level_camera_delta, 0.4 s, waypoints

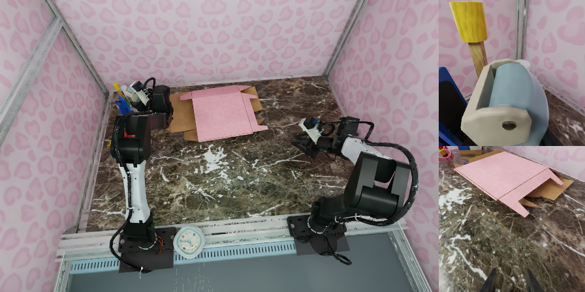R 279 765 488, -71 50 50, 58 0 82, 32. L -382 748 699, -83 17 52, 53 -2 85, 49. Camera 869, -2 85 52, 100 3 0

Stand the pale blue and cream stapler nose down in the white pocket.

R500500500500500500499 L501512500497502500457
